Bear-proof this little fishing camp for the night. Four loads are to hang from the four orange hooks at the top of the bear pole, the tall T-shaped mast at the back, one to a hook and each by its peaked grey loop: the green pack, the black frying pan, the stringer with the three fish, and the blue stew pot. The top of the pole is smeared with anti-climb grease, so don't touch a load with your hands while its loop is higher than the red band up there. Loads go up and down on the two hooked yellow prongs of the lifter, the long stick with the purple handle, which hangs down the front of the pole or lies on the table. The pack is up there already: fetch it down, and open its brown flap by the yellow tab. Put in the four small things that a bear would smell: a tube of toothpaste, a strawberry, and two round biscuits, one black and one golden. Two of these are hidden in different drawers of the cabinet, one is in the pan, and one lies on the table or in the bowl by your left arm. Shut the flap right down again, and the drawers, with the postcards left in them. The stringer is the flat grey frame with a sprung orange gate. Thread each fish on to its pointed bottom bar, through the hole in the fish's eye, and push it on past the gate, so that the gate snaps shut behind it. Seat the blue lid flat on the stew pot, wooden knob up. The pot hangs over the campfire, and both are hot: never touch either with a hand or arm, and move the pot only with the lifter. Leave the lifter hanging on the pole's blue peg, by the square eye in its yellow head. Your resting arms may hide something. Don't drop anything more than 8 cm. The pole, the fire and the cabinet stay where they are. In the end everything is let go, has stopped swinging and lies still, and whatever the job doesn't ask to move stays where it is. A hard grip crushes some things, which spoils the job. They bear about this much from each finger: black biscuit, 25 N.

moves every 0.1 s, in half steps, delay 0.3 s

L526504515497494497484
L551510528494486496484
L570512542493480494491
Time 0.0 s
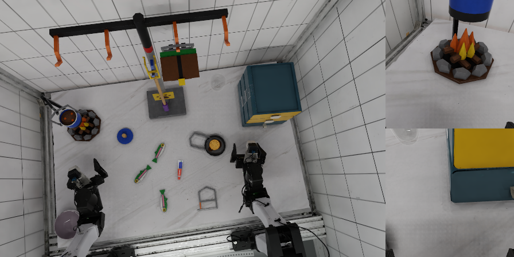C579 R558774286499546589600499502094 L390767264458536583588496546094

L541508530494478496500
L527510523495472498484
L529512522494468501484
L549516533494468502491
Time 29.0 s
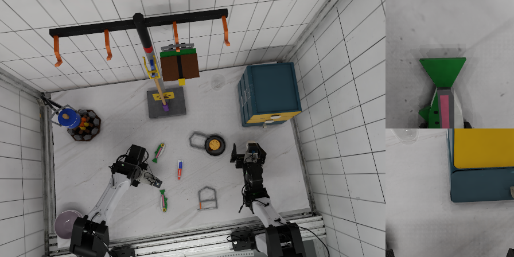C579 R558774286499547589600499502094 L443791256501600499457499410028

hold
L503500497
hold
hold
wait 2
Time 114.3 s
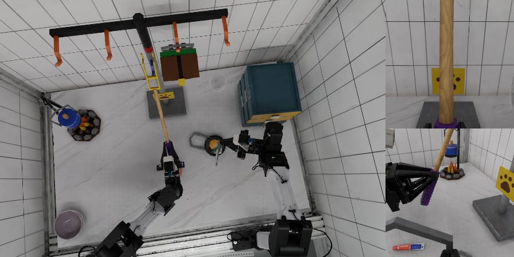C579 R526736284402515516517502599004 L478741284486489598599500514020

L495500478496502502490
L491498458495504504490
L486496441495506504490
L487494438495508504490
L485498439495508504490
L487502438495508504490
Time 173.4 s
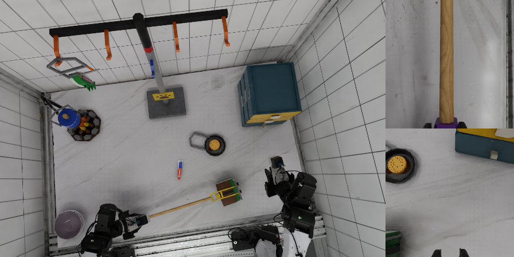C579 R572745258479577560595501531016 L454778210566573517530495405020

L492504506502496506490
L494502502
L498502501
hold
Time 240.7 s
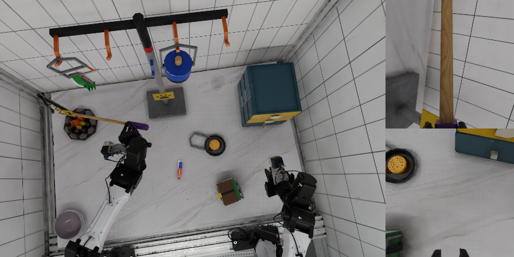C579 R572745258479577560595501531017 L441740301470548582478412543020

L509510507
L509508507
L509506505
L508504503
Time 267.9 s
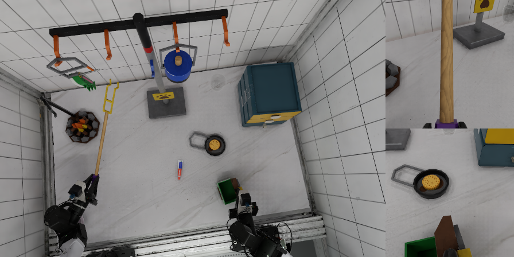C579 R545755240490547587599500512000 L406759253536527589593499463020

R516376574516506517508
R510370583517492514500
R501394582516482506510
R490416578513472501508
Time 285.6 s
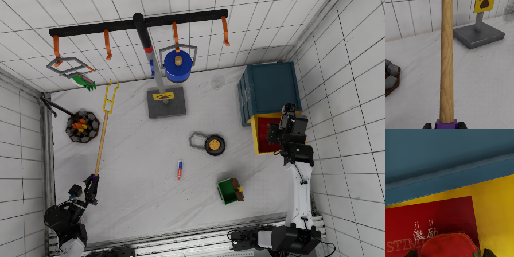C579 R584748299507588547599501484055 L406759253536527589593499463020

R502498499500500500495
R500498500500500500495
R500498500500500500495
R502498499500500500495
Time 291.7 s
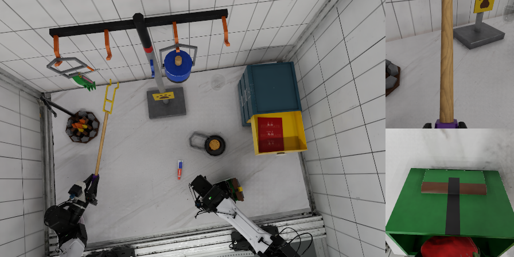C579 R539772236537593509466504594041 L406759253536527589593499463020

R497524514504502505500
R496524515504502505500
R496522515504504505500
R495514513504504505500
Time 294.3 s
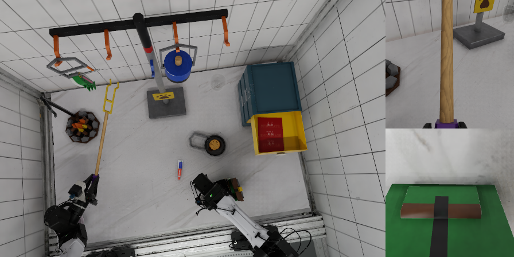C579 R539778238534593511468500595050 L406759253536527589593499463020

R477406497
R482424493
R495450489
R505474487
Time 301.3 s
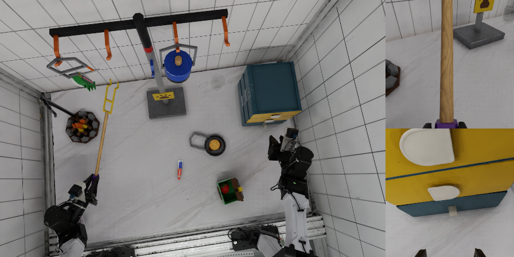C579 R586756291492560580599515499044 L406759253536527589593499463020

R476480536539496474500
R493480518527502482500
R507486501514504487500
R505502491503504492500
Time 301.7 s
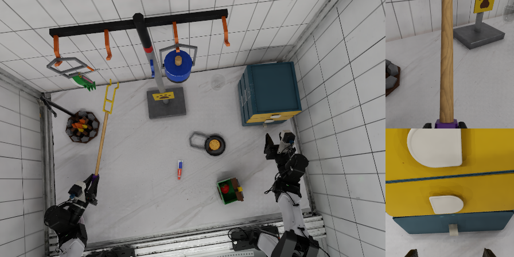C579 R583759296489540591599509508055 L406759253536527589593499463020

R503518486496504495500
R502524484494504496500
R501520487495502498500
R499512492
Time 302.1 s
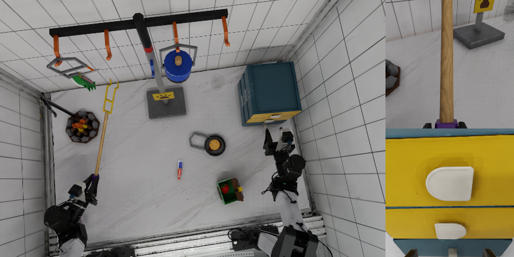C579 R583754299490530595600503509055 L406759253536527589593499463020

R498502496
hold
hold
R497496499
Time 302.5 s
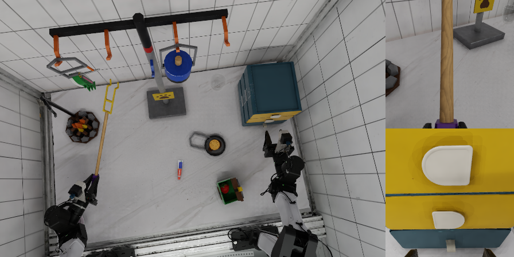C579 R583757297492533594600502508055 L406759253536527589593499463020

R497496499
R497496499
hold
hold
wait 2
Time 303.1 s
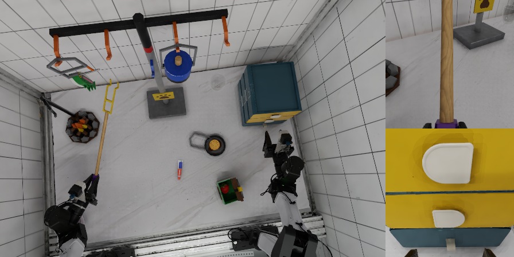C579 R583757297492533594600502508055 L406759253536527589593499463020

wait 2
R498512520
R497520538
R497520545
R502516549502500499500
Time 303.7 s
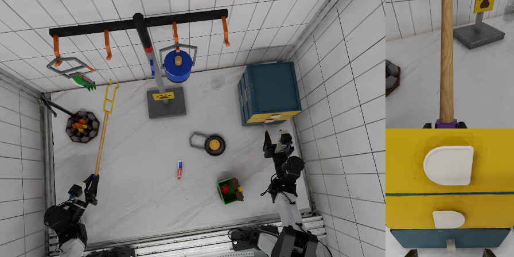C579 R583756297492533594600502508055 L406759253536527589593499463020

R505502546
R505498546506500499500
R505500541
R503498533
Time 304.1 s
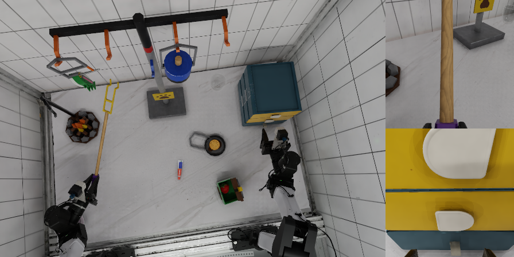C579 R581761301491535593600502509055 L406759253536527589593499463020

R504500531504500500495
R504500531503500501495
R505502533
R503502532
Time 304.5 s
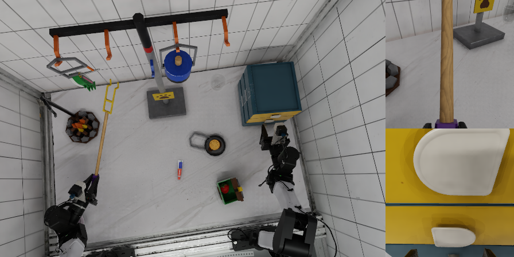C579 R581762305490534593600501510054 L406759253536527589593499463020

R502502525
R502504521
R504502515
R504502515
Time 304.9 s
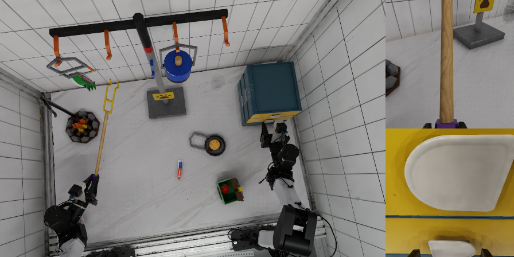C579 R581762308490534594599501510051 L406759253536527589593499463020

R504500515
R504500515503502501493
R503500512503502501493
R501498508503502501486
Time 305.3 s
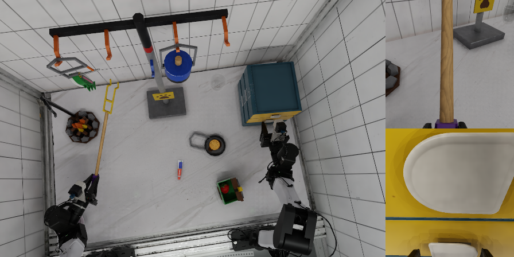C579 R581762309490534594599501510051 L406759253536527589593499463020

R502498504501500502486
R501496502500500500486
R501498502500500500486
R501498502500500500493
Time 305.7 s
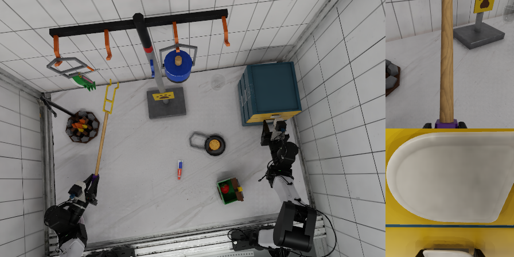C579 R581763310491533594600501509039 L406759253536527589593499463020

R501498502500500500493
R500498500500500500493
hold
hold
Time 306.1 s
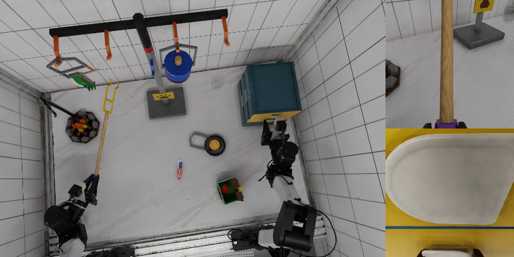C579 R582763310491533594600501509038 L406759253536527589593499463020

hold
R499496483500498500490
R498496466
R499498448502496499490
R497498432
R497498421502494499490
R497498416500492500490
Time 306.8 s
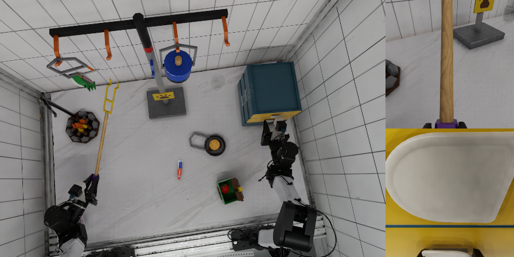C579 R582763309491533594600501509038 L406759253536527589593499463020

R497498412500492500490
R496498410500492500490
R495500408501492502490
R494500409501490502490
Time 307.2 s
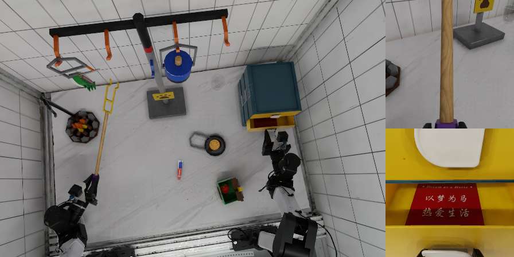C579 R582763298491534594600501509038 L406759253536527589593499463020

R492500414501490502490
R489500424501490502490
R488502436501490502490
R486502456501490502490
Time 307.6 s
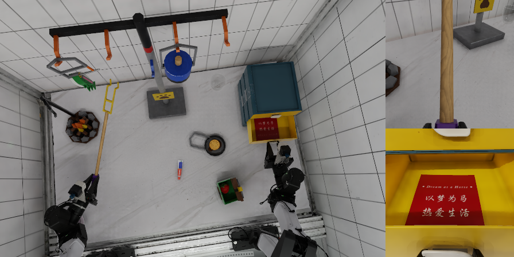C579 R584763285491534594600501509038 L406759253536527589593499463020

R488500462501492502490
R489500465503494501490
R491500465
R493500468503496501490
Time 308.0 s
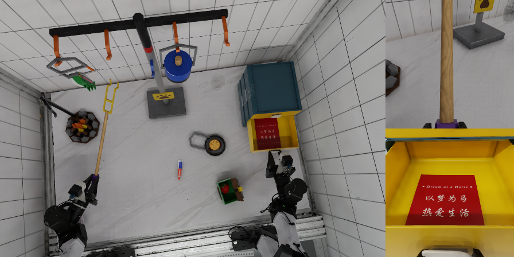C579 R585762277491534594600501509038 L406759253536527589593499463020

R496498469
R496498471503498501490
R498498470
R498498475503500501490
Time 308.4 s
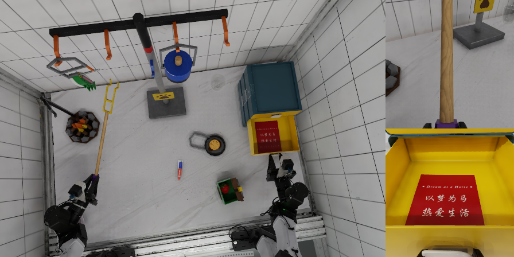C579 R585762274491534593600501510038 L406759253536527589593499463020

R498498481
R496498486
R498498490
R498498490
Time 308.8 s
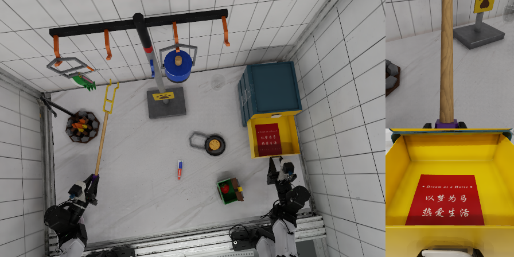C579 R585762271491534593600501510038 L406759253536527589593499463020

R498498490
R498498490
R498498494
hold
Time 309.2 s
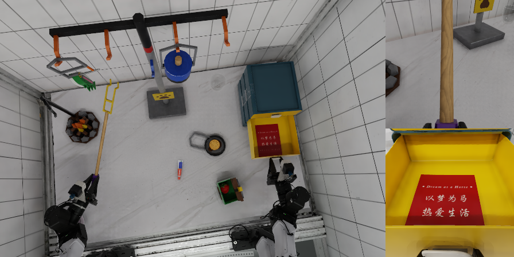C579 R585762270491534593600501509038 L406759253536527589593499463020

hold
R498496501
R499496503
R499496503
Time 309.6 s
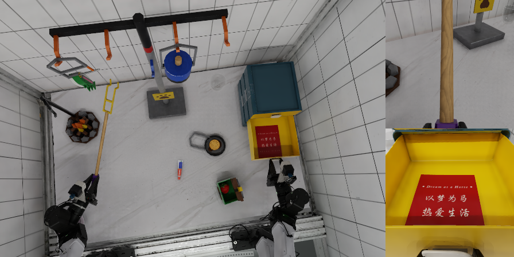C579 R585762269491534594600501509038 L406759253536527589593499463020

R499496503
R499496503
R499496503
R499496503
R504494529503504501490
R507494558503508501490
R506492580503508501490
R504492590503508501490
R503492588501508502490
R500494587500506500490
R500496587
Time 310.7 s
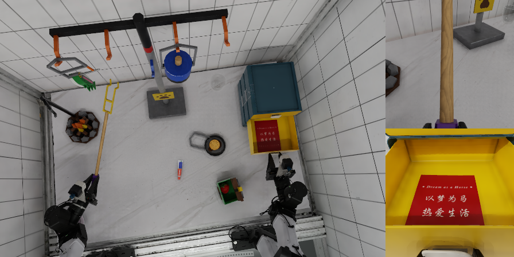C579 R585763277491533594600501509038 L406759253536527589593499463020

R499496588
R497496584
R496496578498504501490
R498498557
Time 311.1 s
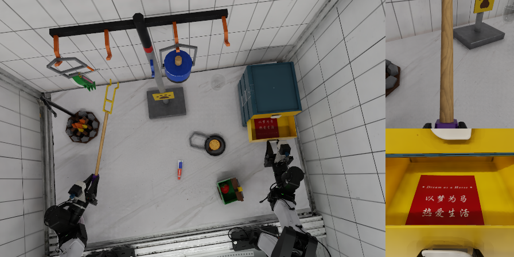C579 R584763290491533594600501509038 L406759253536527589593499463020

R497498549
R498498542
R498498542
R499498533
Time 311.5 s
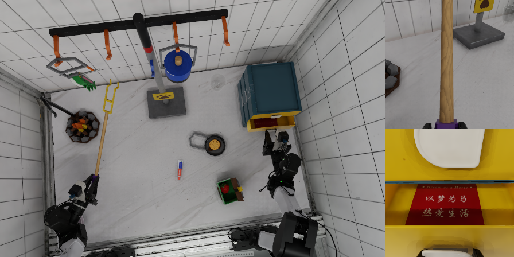C579 R583763300491533594600501509038 L406759253536527589593499463020

R499498529
R498498527
R498498531500502500490
R498498531
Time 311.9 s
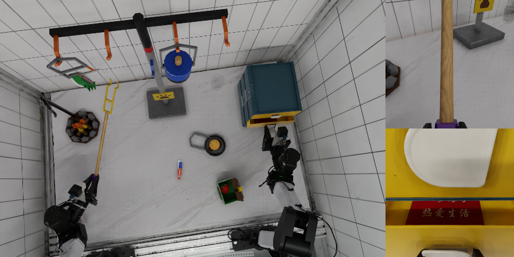C579 R582763305491533594600501509038 L406759253536527589593499463020

R496498532
R496498526
R498498520
R498498516
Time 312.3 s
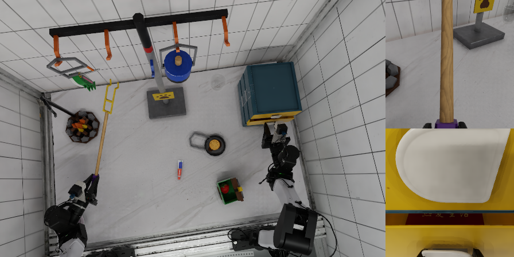C579 R582763308491533594600501510038 L406759253536527589593499463020

R497498514
R497498514
R497498514
R498498512
R501498506
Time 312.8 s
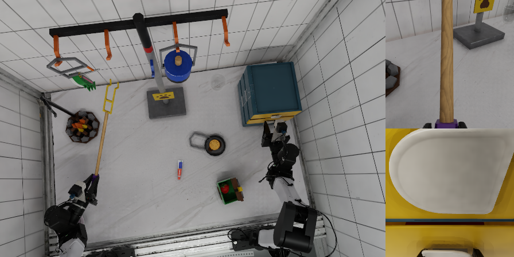C579 R582763309491533594600501510038 L406759253536527589593499463020

R501500502
hold
hold
R502500499500500500519
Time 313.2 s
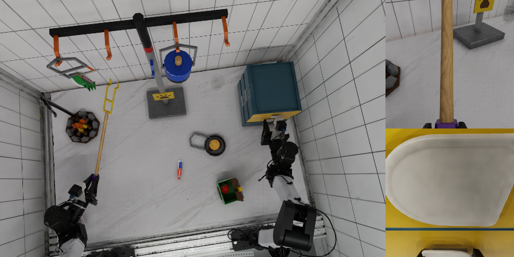C579 R581763311491533594600501509038 L406759253536527589593499463020

R502500499498500501519
R502500499499500498514
R501506497498498494500
R500506496498498494500
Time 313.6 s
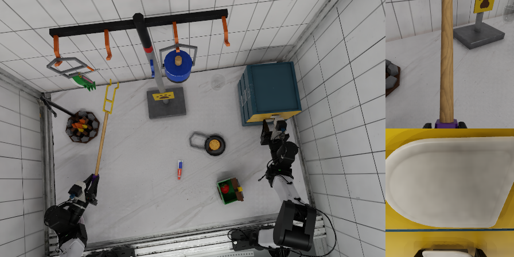C579 R581762311491533594600503508048 L406759253536527589593499463020

R500506496498498494500
R500506496498498494500
R500506496498498494500
R500506496
R500506496
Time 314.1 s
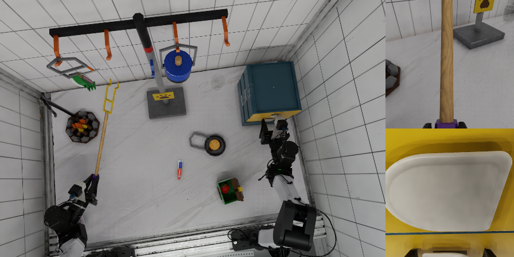C579 R581762311491532594600504508055 L406759253536527589593499463020

R500506496
R500504496
R500504496
R500504496
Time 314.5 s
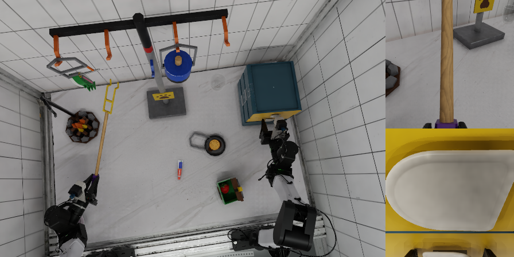C579 R581762311491532594600501509055 L406759253536527589593499463020

R500504496
R499504498
R499504498
R499504498
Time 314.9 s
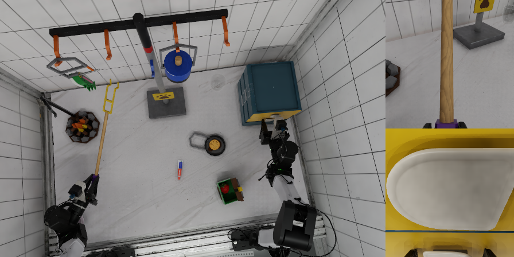C579 R581762311491533594600501509055 L406759253536527589593499463020

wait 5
R504498468
R506494439
R508490431
R509512440496502500500
R508542449489500500500
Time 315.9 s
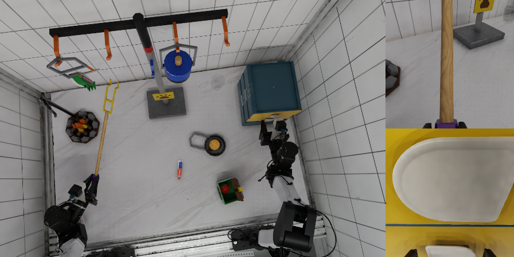C579 R581763308490534594600502510055 L406759253536527589593499463020

R505564452485500500500
R491570454487496499489
R474566459490492498489
R469556468494490496494
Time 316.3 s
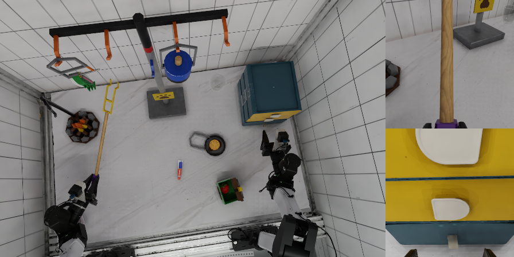C579 R582764298491536593600503508055 L406759253536527589593499463020

R459510500515490496489
R444466531536488498489
R471468539534496498494
R510484533524506501500
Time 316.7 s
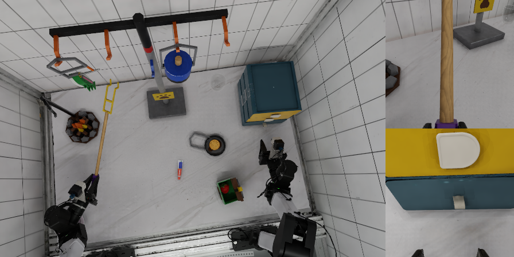C579 R580774290489543590599504510043 L406759253536527589593499463020

R536504524513512501500
R534504518509512501500
R531506517506510499500
R527504517504508498500
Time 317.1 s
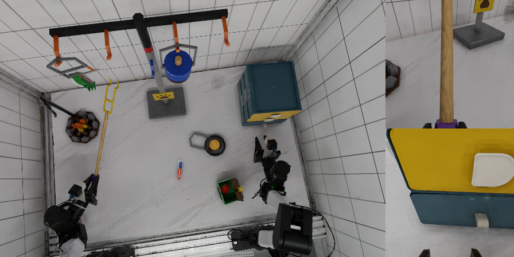C579 R574772294485532593599502515035 L406759253536527589593499463020

R528510514502508499500
R525514513501508497500
R523518512499506498500
R523516512499506498500
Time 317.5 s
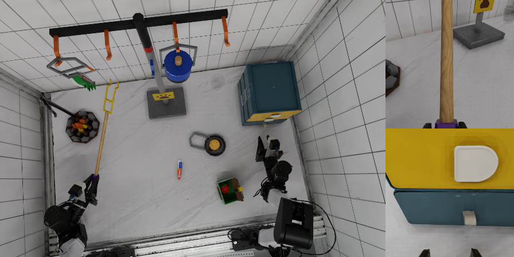C579 R578774295488532594599502512035 L406759253536527589593499463020

R524514511501506497500
R520512511501506497500
R515510509
R511504510
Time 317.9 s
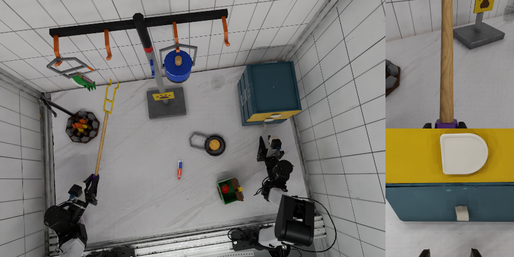C579 R580776295490533594599503510035 L406759253536527589593499463020

R511502510
R511502510
R511502510
R510502509
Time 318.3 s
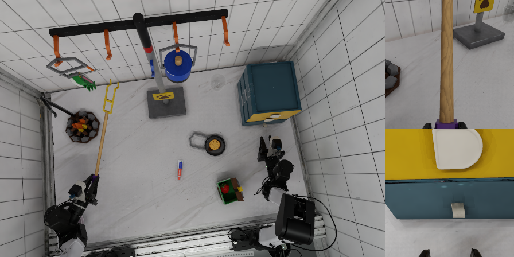C579 R581777295490534594600503509035 L406759253536527589593499463020

R507500506
R505498502
hold
hold
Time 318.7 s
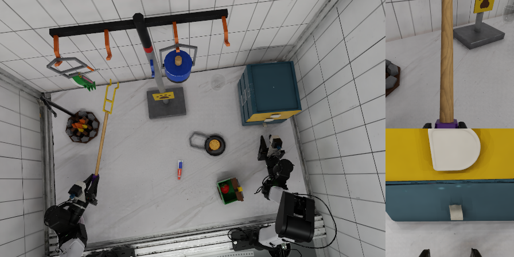C579 R581777296491533594600503509035 L406759253536527589593499463020

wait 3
R498512520
R499518538
R498520540
R495516535
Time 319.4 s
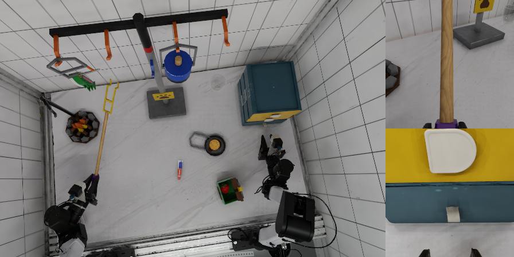C579 R582777297492532594600502508035 L406759253536527589593499463020

R488512529
R487512530498496501500
R487512525
R488510518
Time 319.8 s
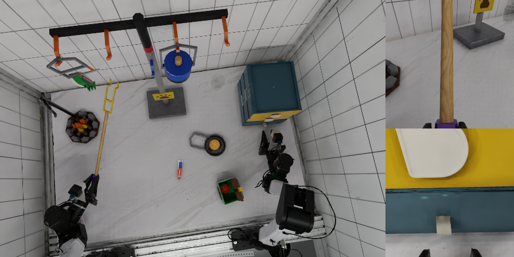C579 R584780302493533594600501507035 L406759253536527589593499463020

R486516513496498502495
R485520511494498502495
R487520514494498502495
R489516516
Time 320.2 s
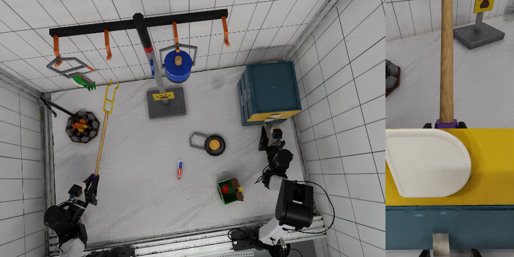C579 R584780307493531595600500508034 L406759253536527589593499463020

R490514511
R491514504
R491514499494500502500
R490514498494500502500
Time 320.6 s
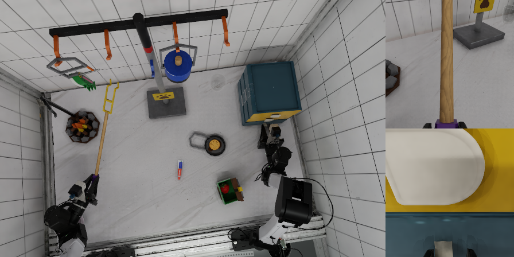C579 R583781309492531595600500508028 L406759253536527589593499463020

R490514498494500502500
R490514498494500502495
R492512497494498502495
R495510498494498502492
R497506499497500503492
